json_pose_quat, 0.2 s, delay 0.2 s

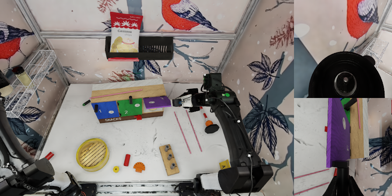R 335 -200 311, 48 58 -66, 76 10 64, 17. L 309 545 486, 71 61 -35, 65 -76 0, 52. Camera -116 -31 883, 63 -2 -77, -1 -100 2
{"right": {"position": [0.335, -0.200, 0.311], "rotation": [0.031, 0.531, 0.741, 0.411], "gripper": 0.017}, "left": {"position": [0.309, 0.545, 0.486], "rotation": [0.198, -0.771, -0.284, -0.535], "gripper": 0.052}}

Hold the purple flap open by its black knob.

{"right": {"position": [0.342, -0.200, 0.318], "rotation": [0.031, 0.533, 0.743, 0.403], "gripper": 0.000}, "left": {"position": [0.309, 0.545, 0.485], "rotation": [0.198, -0.772, -0.284, -0.533], "gripper": 0.012}}
